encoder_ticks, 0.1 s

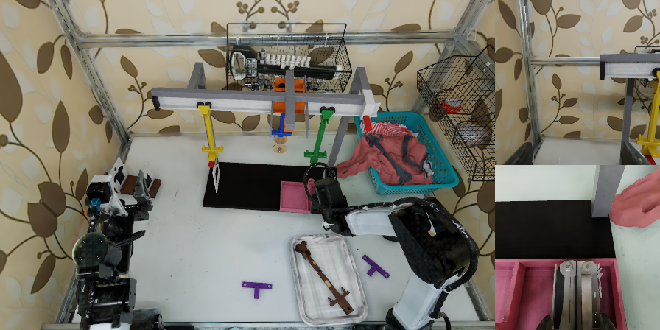R joints 24 104 45 14 23 21, 414 -189 43, 76 -8 -65, -11 -99 -1, 35. L joints 6 24 30 5 1 0, 257 325 379, 98 8 20, 8 -100 -2, 68. Camera -115 49 881, 62 2 -78, 0 -100 -2
2323,3230,2560,2209,2312,2288,35,2114,2325,2391,2107,2056,2051,68

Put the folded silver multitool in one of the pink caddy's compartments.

2330,3246,2552,2234,2320,2280,0,2114,2325,2391,2107,2056,2051,68
